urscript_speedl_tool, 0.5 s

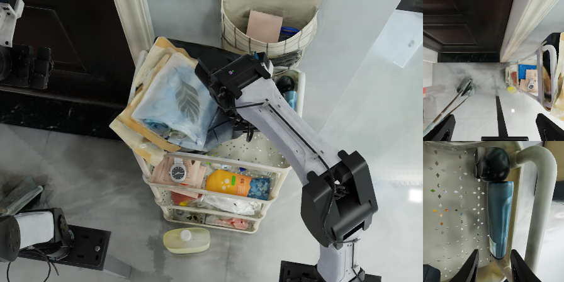R 126 926 359, 46 88 16, 89 -45 -9, 38. L -329 768 404, 6 89 45, 99 1 -15, 94. Camera 1299, 0 95 32, 100 0 0

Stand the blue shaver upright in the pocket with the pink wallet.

speedl(in_tool([0.003, -0.007, 0.021, -0.03, -0.04, -0.01]), a=5) # right
rq_move(154) # right
speedl(in_tool([0.000, 0.000, 0.000, 0.00, 0.00, 0.00]), a=5) # left
rq_move(0) # left
